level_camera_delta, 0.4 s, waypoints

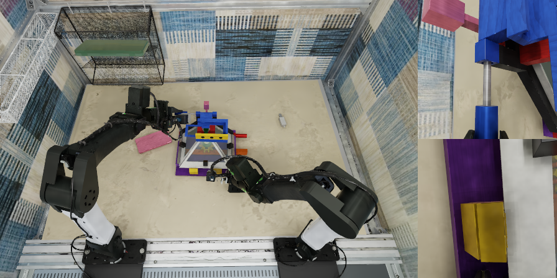R 58 877 370, -35 76 55, 10 -56 82, 0. L -121 733 542, 65 57 51, -4 69 -72, 16. Camera 898, -2 86 51, 100 2 0

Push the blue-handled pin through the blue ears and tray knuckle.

R507508495497500496500 L514501500500500499484
